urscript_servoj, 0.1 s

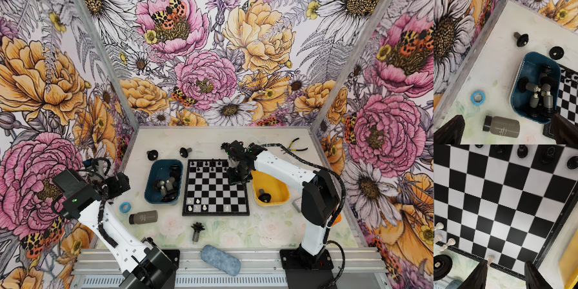R joints 41 108 89 -59 -7 26, 291 -25 113, 7 22 -97, 28 -94 -19, 42. L joints 51 56 64 -64 29 16, 207 435 255, 69 9 -72, 35 -91 22, 92. Camera -129 61 887, 64 -1 -77, 0 -100 1
servoj([0.7097, 1.8801, 1.5595, -1.0378, -0.1245, 0.4500]) # right
rq_move(138) # right
servoj([0.8935, 0.9705, 1.1257, -1.1141, 0.4974, 0.2841]) # left
rq_move(0) # left

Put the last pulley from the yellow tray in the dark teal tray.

servoj([0.6388, 1.8615, 1.5530, -1.1872, -0.1669, 0.3891]) # right
rq_move(136) # right
